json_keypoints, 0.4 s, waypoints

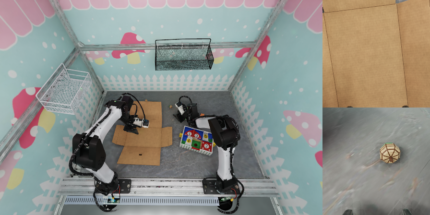R 490 -84 23, 61 57 -55, 68 -74 -1, 47. L 291 178 136, -5 -36 -93, -98 17 -1, 45. Camera -89 23 881, 59 1 -80, 1 -100 -1
{"right": {"points": [416.9, -152.0, 89.1, 467.5, -58.7, 23.6, 513.0, -108.4, 22.7]}, "left": {"points": [297.3, 221.6, 248.0, 259.2, 183.7, 136.0, 322.7, 172.4, 136.7]}}

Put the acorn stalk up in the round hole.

{"right": {"points": [431.0, -149.9, 90.3, 488.6, -53.1, 36.7, 533.9, -104.0, 36.7]}, "left": {"points": [297.4, 221.7, 248.0, 259.5, 183.8, 136.0, 322.5, 172.6, 136.7]}}
